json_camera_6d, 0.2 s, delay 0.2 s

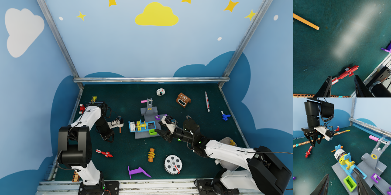R 66 160 801, -85 -20 49, 48 -67 56, 48. L -214 240 861, 18 77 61, 60 41 -69, 39. Camera 906, 2 -63 -78
{"right": {"position": [0.066, 0.160, 0.801], "rotation": [-0.223, -0.713, -0.665, 0.482, -0.674, 0.560], "gripper": 0.048}, "left": {"position": [-0.214, 0.240, 0.861], "rotation": [0.777, -0.493, 0.393, 0.604, 0.406, -0.685], "gripper": 0.039}}

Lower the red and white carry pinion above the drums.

{"right": {"position": [0.066, 0.160, 0.801], "rotation": [-0.223, -0.713, -0.665, 0.483, -0.674, 0.560], "gripper": 0.049}, "left": {"position": [-0.233, 0.266, 0.853], "rotation": [0.966, -0.186, 0.179, 0.251, 0.516, -0.819], "gripper": 0.038}}
